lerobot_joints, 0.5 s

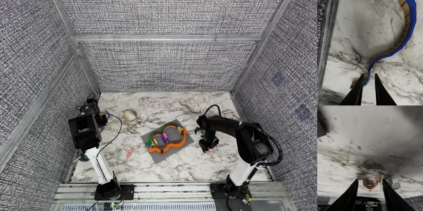R joints 18 103 59 -60 3 -11, 227 -237 18, -22 -13 -97, 48 -88 1, 50. L joints 22 121 88 -48 -1 -4, 400 464 27, 13 7 -99, 43 -90 0, 23. Camera -127 75 880, 64 -1 -77, -1 -100 0
{"right_j1.pos": 18.2, "right_j2.pos": 102.9, "right_j3.pos": 59.1, "right_j4.pos": -60.4, "right_j5.pos": 3.0, "right_j6.pos": -10.7, "right_grip.pos": 54, "left_j1.pos": 21.6, "left_j2.pos": 121.1, "left_j3.pos": 87.9, "left_j4.pos": -48.2, "left_j5.pos": -1.0, "left_j6.pos": -4.2, "left_grip.pos": 25}

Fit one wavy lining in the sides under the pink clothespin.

{"right_j1.pos": 18.4, "right_j2.pos": 104.2, "right_j3.pos": 59.3, "right_j4.pos": -60.2, "right_j5.pos": 3.3, "right_j6.pos": -12.0, "right_grip.pos": 0, "left_j1.pos": 21.7, "left_j2.pos": 121.4, "left_j3.pos": 88.2, "left_j4.pos": -47.0, "left_j5.pos": -1.0, "left_j6.pos": -4.9, "left_grip.pos": 0}
